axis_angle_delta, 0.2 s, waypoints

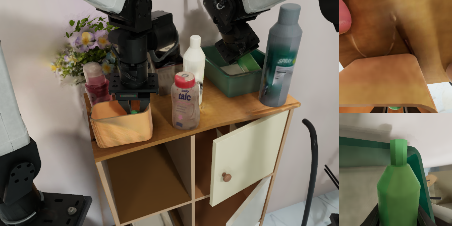R 518 -96 73, 66 -25 -71, 23 -83 50, 43. L 240 161 57, 2 10 -99, 20 -98 -10, 19. Camera -243 2 428, 79 13 -60, 12 -99 -6

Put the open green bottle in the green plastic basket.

right position: -0.3 -1.3 -2.1; rotation: -0.87 0.37 -0.32 3.1; gripper: 0.0
left position: 0.0 0.5 -0.3; rotation: 0.89 0.14 0.43 0.9; gripper: 0.0
